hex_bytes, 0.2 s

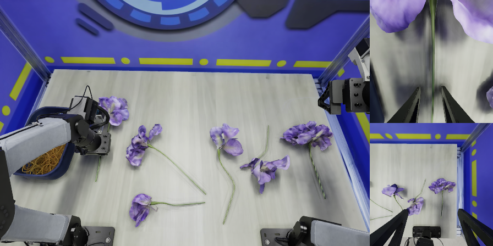R 359 404 284, -1 90 44, 100 1 0, 92. L -286 688 290, 0 99 17, 100 0 -2, 39. Camera 702, 0 87 50, 100 0 0

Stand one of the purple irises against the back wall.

8008008008008008000008058047FF800814800FFF
